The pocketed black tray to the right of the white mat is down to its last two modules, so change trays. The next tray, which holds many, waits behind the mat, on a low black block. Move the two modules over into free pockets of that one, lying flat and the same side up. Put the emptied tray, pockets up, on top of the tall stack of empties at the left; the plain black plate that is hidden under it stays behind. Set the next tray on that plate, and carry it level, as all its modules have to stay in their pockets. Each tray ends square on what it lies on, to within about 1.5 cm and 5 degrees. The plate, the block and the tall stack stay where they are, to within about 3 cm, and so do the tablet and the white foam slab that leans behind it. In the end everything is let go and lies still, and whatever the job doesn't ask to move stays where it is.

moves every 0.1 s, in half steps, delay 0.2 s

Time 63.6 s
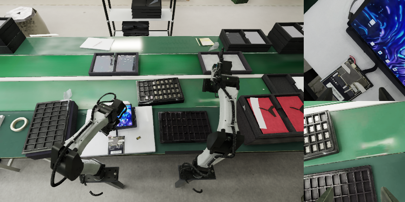C556 R586671394506583556599500489060 L438710345470594513552505585058

L410484494515480503500
L414484492515482503500
L414484492516482501500
L414486492514482500500
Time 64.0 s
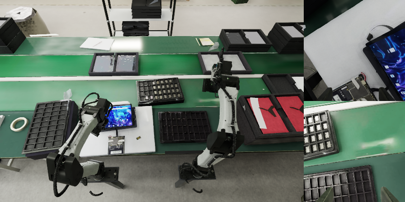C556 R586671394506583556599500489060 L424709343468594510538503592058

L420488494514484500500
L422488500514486497500
L423488506517486497500
L426486510518486495500
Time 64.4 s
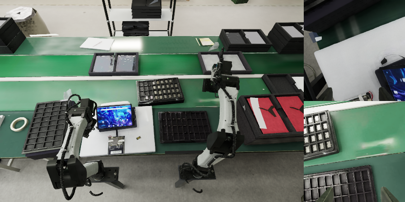C556 R586671394506583556599500489060 L409709340467594506525503597058

L425480514520488499500
L420474521521488502500
L414464526523486506500
L431462530523492509500
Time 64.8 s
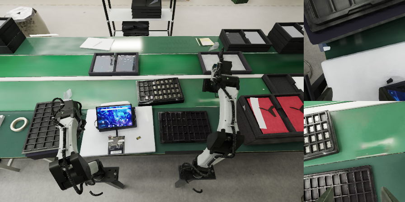C556 R586671394506583556599500489060 L397710337469595503512501599058

L430464525522492507500
L424468519520490506500
L405470515519484508500
L429472519518490510500
